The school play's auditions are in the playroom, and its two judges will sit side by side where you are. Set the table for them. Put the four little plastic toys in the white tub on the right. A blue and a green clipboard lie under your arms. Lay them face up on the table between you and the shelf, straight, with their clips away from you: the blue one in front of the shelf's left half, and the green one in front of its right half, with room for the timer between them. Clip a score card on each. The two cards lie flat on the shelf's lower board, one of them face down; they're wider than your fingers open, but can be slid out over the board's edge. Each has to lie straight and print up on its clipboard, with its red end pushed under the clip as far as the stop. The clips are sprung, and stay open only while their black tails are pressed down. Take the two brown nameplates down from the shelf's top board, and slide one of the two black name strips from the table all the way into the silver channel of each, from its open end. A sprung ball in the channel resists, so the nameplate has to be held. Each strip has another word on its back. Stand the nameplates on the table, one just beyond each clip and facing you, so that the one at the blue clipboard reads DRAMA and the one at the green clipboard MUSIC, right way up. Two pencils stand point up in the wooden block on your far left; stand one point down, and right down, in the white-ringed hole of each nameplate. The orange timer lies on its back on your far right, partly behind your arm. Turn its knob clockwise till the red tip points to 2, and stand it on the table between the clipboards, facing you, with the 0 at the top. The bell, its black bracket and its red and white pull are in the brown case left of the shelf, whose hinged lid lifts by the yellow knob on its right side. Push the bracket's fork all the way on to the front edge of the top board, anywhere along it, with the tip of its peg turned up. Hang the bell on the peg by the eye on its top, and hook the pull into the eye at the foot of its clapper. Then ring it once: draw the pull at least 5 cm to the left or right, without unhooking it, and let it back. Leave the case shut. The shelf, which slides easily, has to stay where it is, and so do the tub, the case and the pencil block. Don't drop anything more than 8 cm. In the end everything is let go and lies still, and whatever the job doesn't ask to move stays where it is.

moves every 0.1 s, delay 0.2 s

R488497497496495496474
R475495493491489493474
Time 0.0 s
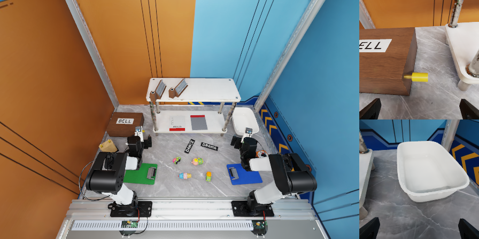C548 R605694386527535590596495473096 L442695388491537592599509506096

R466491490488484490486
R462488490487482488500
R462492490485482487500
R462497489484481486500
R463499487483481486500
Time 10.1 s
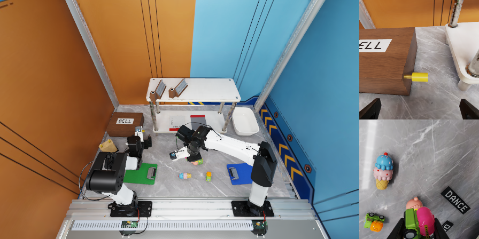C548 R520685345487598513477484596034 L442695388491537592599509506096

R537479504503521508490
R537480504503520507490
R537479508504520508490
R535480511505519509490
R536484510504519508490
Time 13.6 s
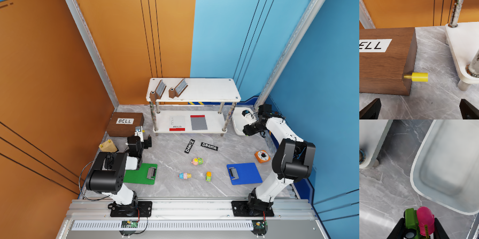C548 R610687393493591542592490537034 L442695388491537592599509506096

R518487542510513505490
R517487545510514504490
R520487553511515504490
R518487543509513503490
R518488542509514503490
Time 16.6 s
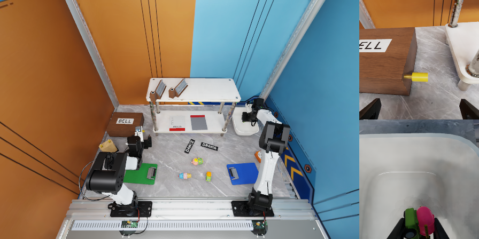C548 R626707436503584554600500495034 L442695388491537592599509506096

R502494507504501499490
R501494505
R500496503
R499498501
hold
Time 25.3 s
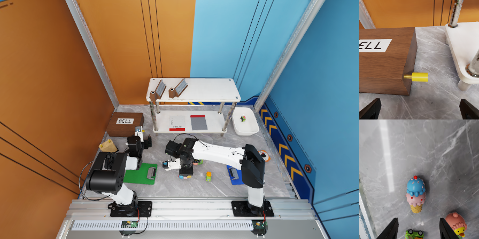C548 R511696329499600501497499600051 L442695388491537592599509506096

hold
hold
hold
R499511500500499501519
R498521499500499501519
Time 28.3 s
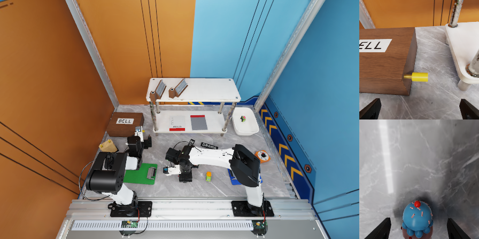C548 R511711329500600501495499600051 L442695388491537592599509506096

R501500500500500500467
R501500500500500500470
R501500500500500500472
R501500500500500500472
R501500500500500500472
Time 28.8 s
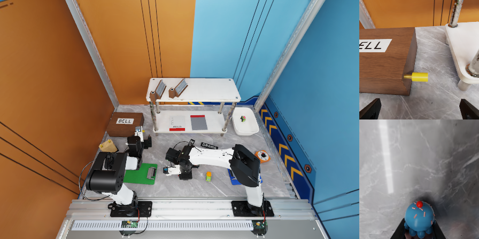C548 R511711329500600501495499600029 L442695388491537592599509506096

R502481500
R502461500
R512447500501504502490
R517436503502509505490
R533433503504516508490
R545437504504522509490
R555447504503526508490
R556455504503527508490
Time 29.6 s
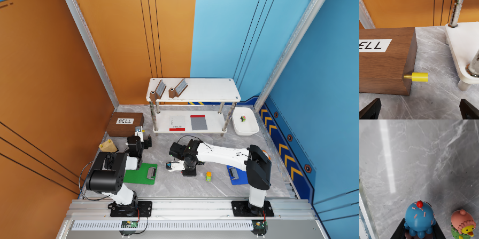C548 R519693329495600503505497600029 L442695388491537592599509506096

R550464505504526507490
R546470506504524507490
R536476506504520506490
R536479510504520506490
R537480512505520506490
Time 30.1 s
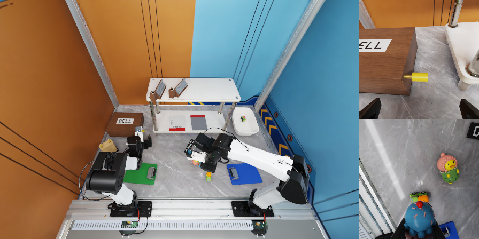C548 R539681330489599509536496593029 L442695388491537592599509506096

R535482512505518506490
R536483514506518506490
R536485517506518506490
R534487518506517505490
R533488521506516506490
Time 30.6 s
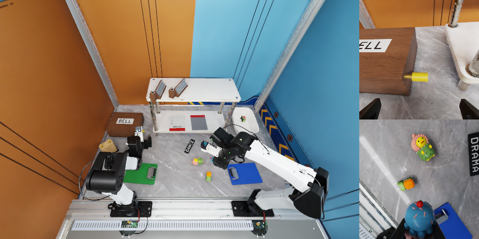C548 R552677335486598516555495583029 L442695388491537592599509506096

R532489524507515506490
R531490526507515506490
R528490530509514506490
R526491533510512507490
R526491537510513507490
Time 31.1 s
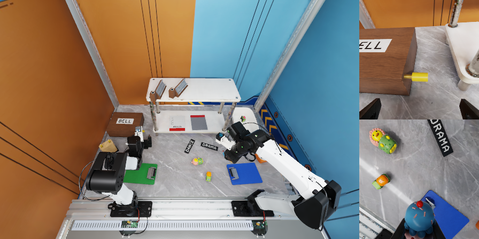C548 R568676343488597522575494566029 L442695388491537592599509506096

R517490529509508506490
R514492532509507505490
R516494536509507505490
R521495543510510505490
R517493537509508504490
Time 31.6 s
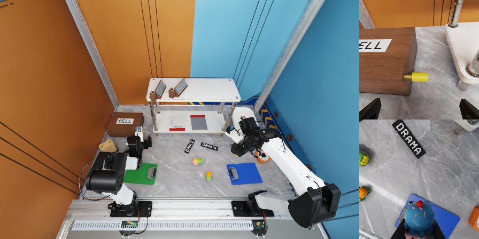C548 R579677353488595529586495551029 L442695388491537592599509506096

R514491539510507504490
R515490543511507504490
R519489550512509504490
R516485544512508503490
R514483547513507503490
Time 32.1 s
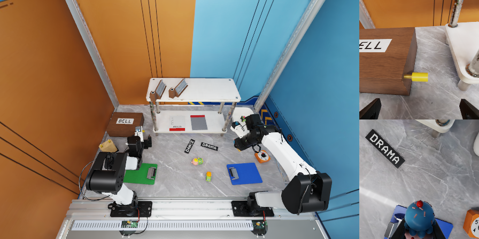C548 R588681364490594532592497539029 L442695388491537592599509506096

R515483549513508503490
R520486555513510503490
R516486546512509503490
R515485547512508503490
R516483550512509503490
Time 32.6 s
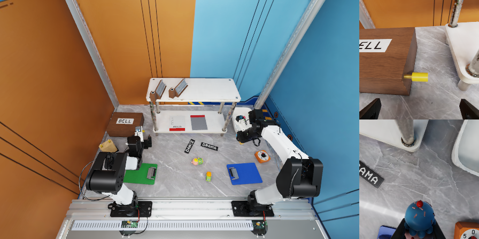C548 R594684378492592537596497529029 L442695388491537592599509506096

R519484557513510502490
R516485547512508502490
R516486546511508502490
R517485549511509502490
R520486558512510502490
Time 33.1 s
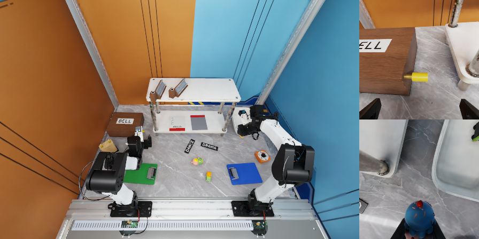C548 R599685389493591541598498521029 L442695388491537592599509506096

R517486548511509501490
R517486546511509501490
R518485548511509500490
R522486556511510500490
R520486547510509500490
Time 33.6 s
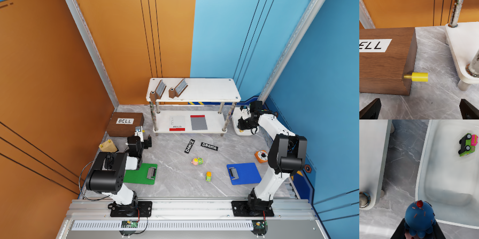C548 R603688403495589545599499513029 L442695388491537592599509506096

R520488546510509500490
R520488547509509500490
R521488555510510499490
R518488543509508499490
R517496537507508499490
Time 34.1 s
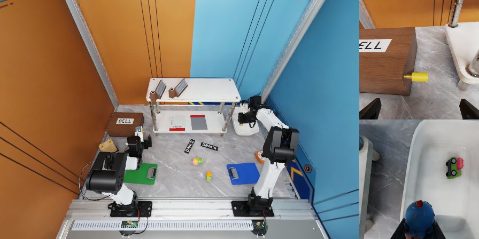C548 R608689419498587550600500505029 L442695388491537592599509506096

R518501538507508500490
R518501540508508499490
R515509532507506499490
R512509525507505499490
R511506524508504499490
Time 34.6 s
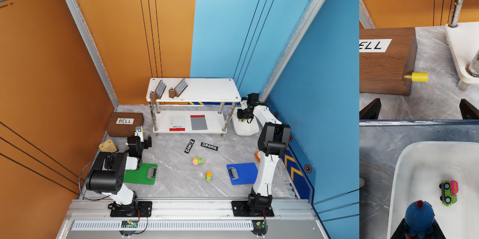C548 R612697431500586551600501498029 L442695388491537592599509506096

R510499522508504499490
R510498520508503498490
R509497519508503498490
R509498518508503498490
R509500516507503499490
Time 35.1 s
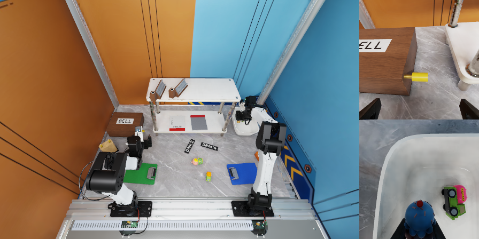C548 R613702434501586552600501497029 L442695388491537592599509506096

R508503514506503499490
R508504513505503499490
R507504512504503499490
R507503512504503499490
R507499511505503499490
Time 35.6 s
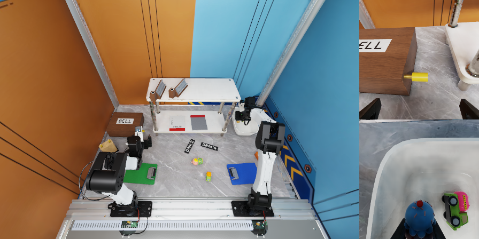C548 R613705436501585553600501496029 L442695388491537592599509506096

R507495512506502499490
R507493512506502499490
R507493511505502499490
R507493510505502499490
R507493510505502499490
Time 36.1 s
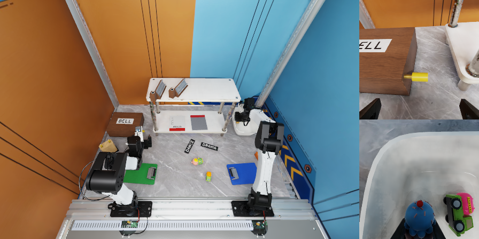C548 R613707436501585553600501496029 L442695388491537592599509506096

R506493509504502499490
R505495507503502499490
R504496505
R502494505
R501493504
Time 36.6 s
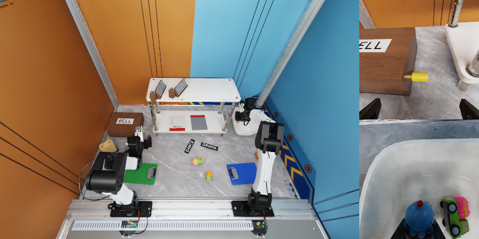C548 R614707437503583555600500494029 L442695388491537592599509506096

R501495503
hold
hold
hold
R500500499500500500518
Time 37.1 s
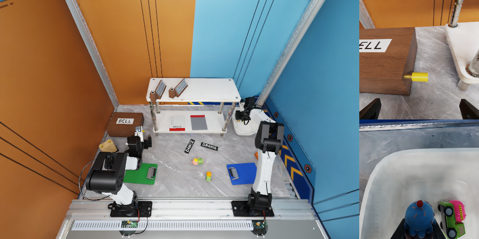C548 R615705439503582557600500494029 L442695388491537592599509506096

R500500499500500500518
R500500499500500500516
hold
R499493496
R499486494
R499470488
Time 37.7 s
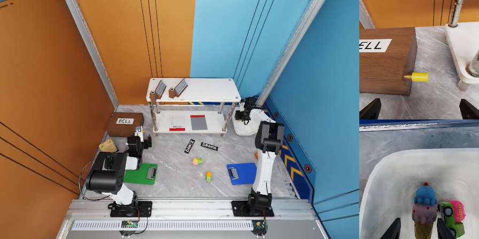C548 R615705439504582557600500494045 L442695388491537592599509506096

R499455482
R496446471499497499500
R494442464500494498500
R490456454498490497500
R488475448495488497500
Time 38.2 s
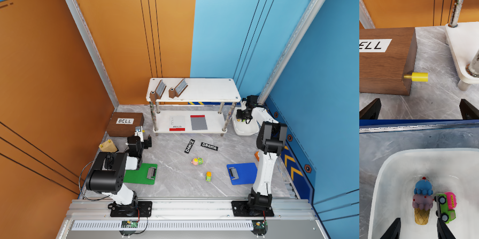C548 R615695434504582557600499494045 L442695388491537592599509506096

R486489446493486497500
R487494458494488498500
R486491459495487498500
R484487458496486498500
R482487450495484497500
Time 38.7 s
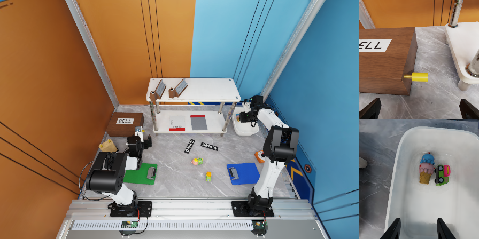C548 R613689418501585552600495506045 L442695388491537592599509506096

R484486459497486498500
R483488459496485498500
R480492456495484498500
R477495448493483498500
R480494456495485498500
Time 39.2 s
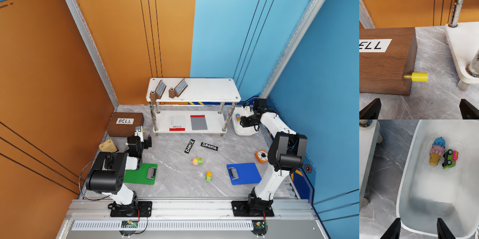C548 R610686406499587549598491518045 L442695388491537592599509506096

R479493457495485498500
R475495456495483498500
R471498448493481498500
R476497457494484499500
R475497457494483498500
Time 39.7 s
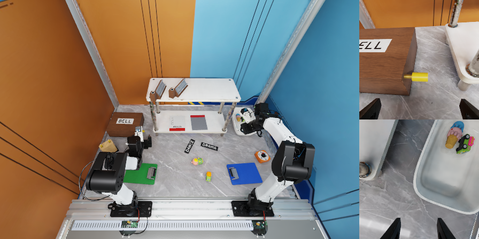C548 R604684390495590544593488535045 L442695388491537592599509506096

R473499456493482498500
R469503448492480497500
R468502446492479497500
R468502447492478496500
R471503451492480496500
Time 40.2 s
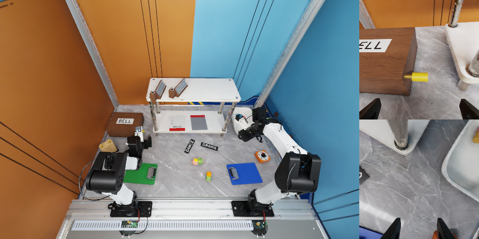C548 R597683379492592539585486550045 L442695388491537592599509506096

R470506452491479495500
R470508451490479495500
R473508455491481495500
R472509456491481494500
R471510457491480494500
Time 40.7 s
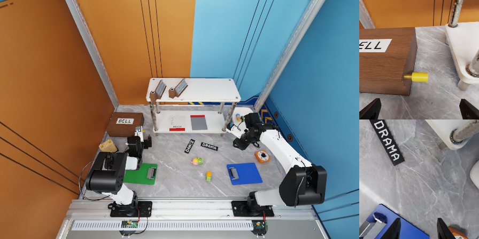C548 R585683365488594531569485571045 L442695388491537592599509506096

R475509462492483494500
R474510463492482494500
R472511465492481493500
R475510468492483494500
R474513471491483494500
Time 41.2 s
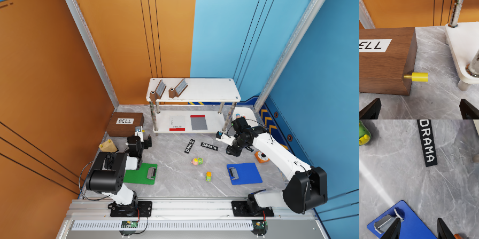C548 R572685356488596523550486585045 L442695388491537592599509506096

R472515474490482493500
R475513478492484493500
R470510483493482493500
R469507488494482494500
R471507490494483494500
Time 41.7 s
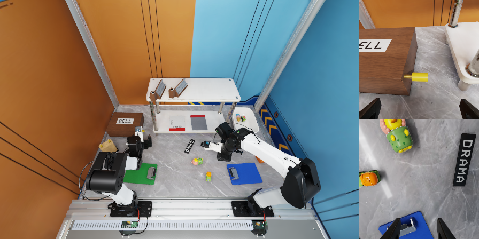C548 R559689349490599514528490595045 L442695388491537592599509506096

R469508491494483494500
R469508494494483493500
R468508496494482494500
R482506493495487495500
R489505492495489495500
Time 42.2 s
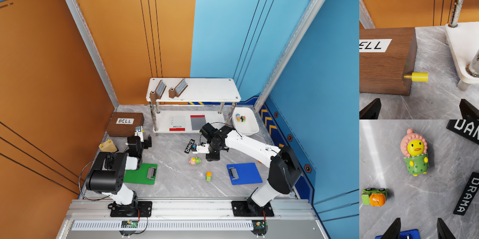C548 R544693350493599509508492599045 L442695388491537592599509506096

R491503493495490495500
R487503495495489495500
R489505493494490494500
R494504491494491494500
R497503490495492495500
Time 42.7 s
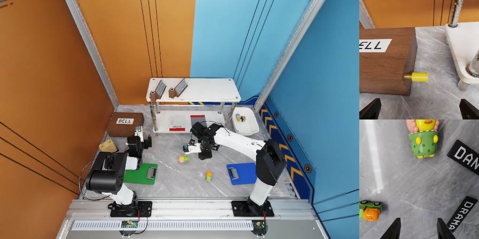C548 R535695352494600507496493600045 L442695388491537592599509506096

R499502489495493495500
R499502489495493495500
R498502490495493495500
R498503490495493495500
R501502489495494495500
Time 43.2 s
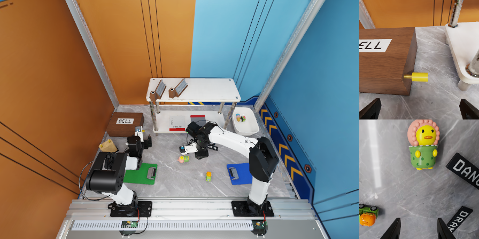C548 R530696354496600505489494599045 L442695388491537592599509506096

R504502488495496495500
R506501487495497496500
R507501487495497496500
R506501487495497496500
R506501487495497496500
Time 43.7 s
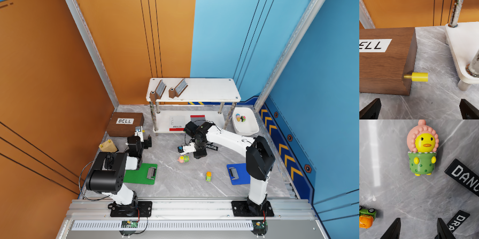C548 R529696354496600505487495599045 L442695388491537592599509506096

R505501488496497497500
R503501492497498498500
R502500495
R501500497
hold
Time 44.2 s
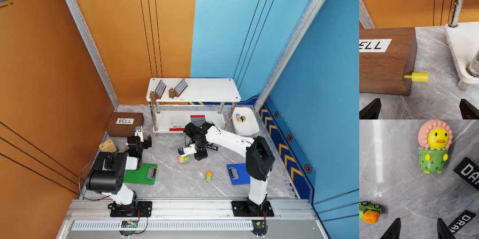C548 R531696352500600501485499599045 L442695388491537592599509506096

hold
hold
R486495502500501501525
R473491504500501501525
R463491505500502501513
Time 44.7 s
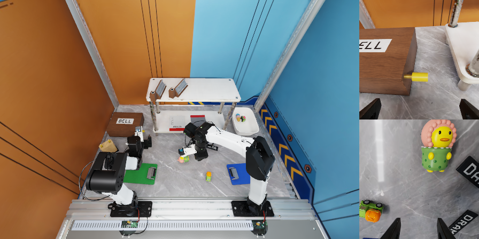C548 R531696351500600501484500599056 L442695388491537592599509506096

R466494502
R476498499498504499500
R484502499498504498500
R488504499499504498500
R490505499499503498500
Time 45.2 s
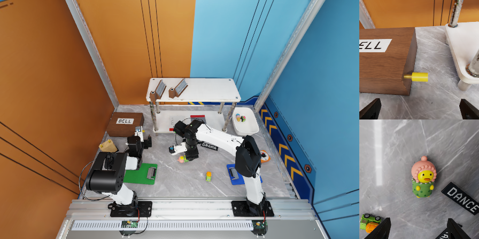C548 R516693353498600501483498599069 L442695388491537592599509506096

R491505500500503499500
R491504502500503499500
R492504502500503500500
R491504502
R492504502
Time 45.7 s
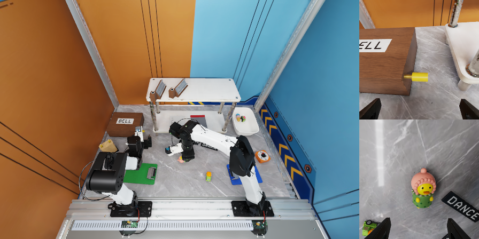C548 R512695353499600500484500599069 L442695388491537592599509506096

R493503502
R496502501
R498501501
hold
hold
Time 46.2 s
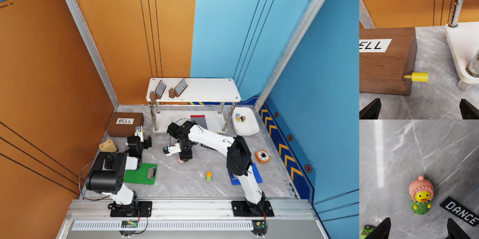C548 R510696353499600500484500599069 L442695388491537592599509506096

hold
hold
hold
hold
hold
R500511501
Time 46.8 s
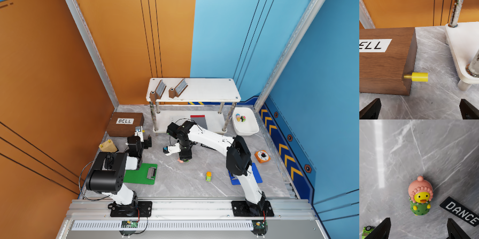C548 R510696353499600500486500599069 L442695388491537592599509506096

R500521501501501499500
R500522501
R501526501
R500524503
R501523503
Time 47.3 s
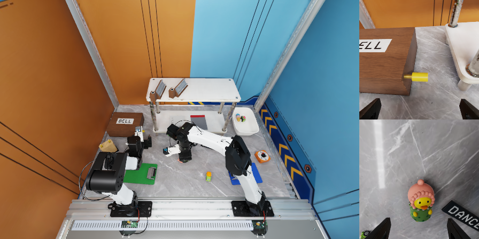C548 R510700353500600500487500599069 L442695388491537592599509506096

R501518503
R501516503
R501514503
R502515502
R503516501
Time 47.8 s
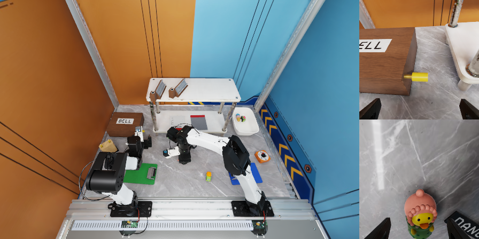C548 R509706353499600500487500599069 L442695388491537592599509506096

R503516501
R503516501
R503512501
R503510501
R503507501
